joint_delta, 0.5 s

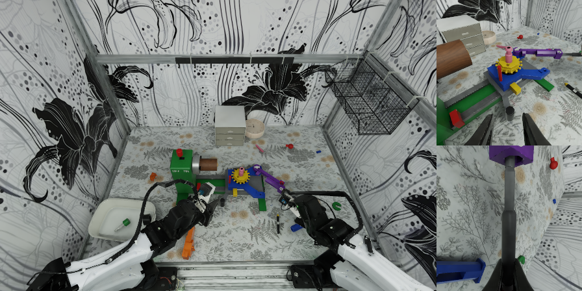R joints 29 42 21 -34 33 -38, 220 -289 96, 69 -25 -68, 53 -46 71, 13. L joints -52 51 21 7 -10 -6, 222 76 168, 71 -60 -37, -64 -76 0, 31. Camera -125 60 884, 64 -1 -77, -1 -100 0

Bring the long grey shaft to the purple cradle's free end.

R519554517528512522487 L500500500500500500499
